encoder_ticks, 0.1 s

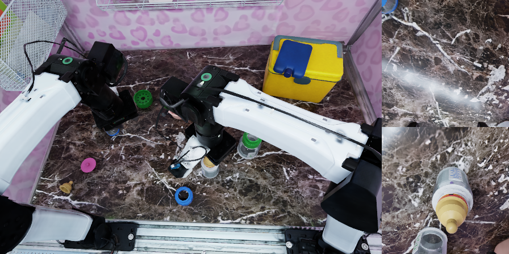R joints 56 111 105 -85 0 -80, 201 -8 167, -3 -3 -100, 70 71 -4, 53. L joints -15 87 78 -71 0 -43, 288 224 174, 15 -4 -99, 45 -89 10, 44. Camera -4 -8 699, 46 9 -88, 4 -100 -8
2680,3312,3239,1081,2044,1136,53,1873,3041,2939,1235,2048,1563,44

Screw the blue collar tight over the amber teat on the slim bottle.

2680,3309,3170,1151,2044,1139,52,1873,3041,2939,1235,2048,1563,46
